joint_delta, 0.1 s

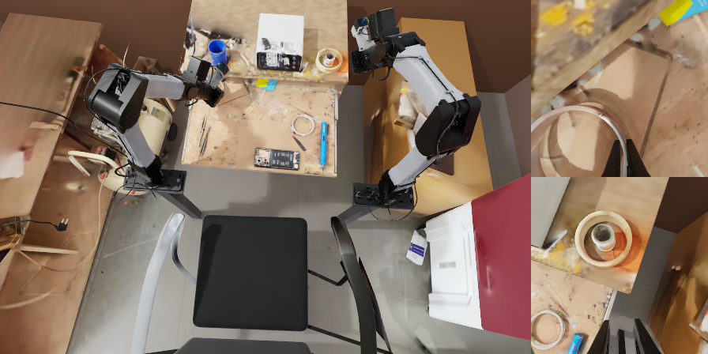R joints 20 95 85 -50 0 0, 392 -256 199, 47 17 -87, 34 -94 0, 23. L joints -25 100 47 -2 8 12, 351 208 32, 45 -37 -81, -64 -77 -1, 7. Camera -267 4 985, 30 1 -95, 7 -100 1

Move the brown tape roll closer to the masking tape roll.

R500500500500500500501 L460463523454497479493
